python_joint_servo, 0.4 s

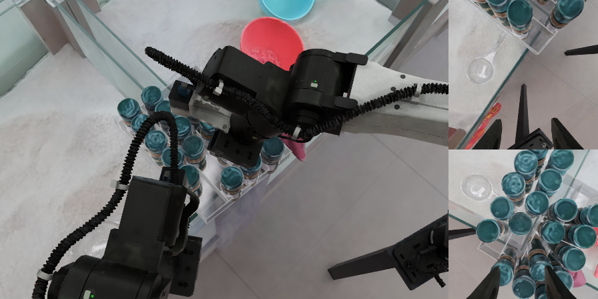R joints 44 104 95 -56 1 1, 316 -6 176, 32 30 -90, 69 -73 0, 47. L joints -41 74 72 -72 -1 -3, 197 141 189, 22 -17 -96, -61 -79 0, 51. Camera 101 103 771, 31 -16 -94, -47 -88 0
right.servo_j([0.769, 1.812, 1.663, -0.974, 0.012, 0.012])
right.gripper.move(0.047)
left.servo_j([-0.719, 1.286, 1.259, -1.261, -0.021, -0.060])
left.gripper.move(0.051)

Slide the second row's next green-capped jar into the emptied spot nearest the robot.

right.servo_j([0.767, 1.760, 1.654, -0.980, 0.005, 0.013])
right.gripper.move(0.046)
left.gripper.move(0.052)
